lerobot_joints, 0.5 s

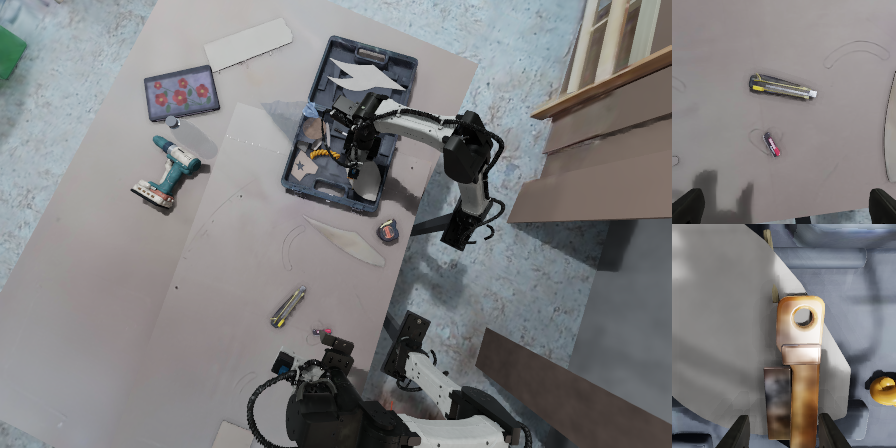R joints -6 124 98 -67 -9 -107, 402 -246 54, -4 17 -98, 98 18 0, 41. L joints 13 78 99 -83 6 12, 280 278 316, 47 0 -88, -1 -100 0, 94. Camera 337 56 938, 4 -8 -100, -90 -45 0
{"right_j1.pos": -6.4, "right_j2.pos": 124.4, "right_j3.pos": 98.2, "right_j4.pos": -67.1, "right_j5.pos": -9.3, "right_j6.pos": -106.8, "right_grip.pos": 43, "left_j1.pos": 13.2, "left_j2.pos": 77.5, "left_j3.pos": 98.5, "left_j4.pos": -83.4, "left_j5.pos": 6.2, "left_j6.pos": 12.3, "left_grip.pos": 100}

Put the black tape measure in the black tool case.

{"right_j1.pos": -3.1, "right_j2.pos": 111.7, "right_j3.pos": 89.6, "right_j4.pos": -71.0, "right_j5.pos": -11.6, "right_j6.pos": -90.1, "right_grip.pos": 42, "left_j1.pos": 13.2, "left_j2.pos": 77.5, "left_j3.pos": 98.5, "left_j4.pos": -83.4, "left_j5.pos": 6.2, "left_j6.pos": 12.3, "left_grip.pos": 100}
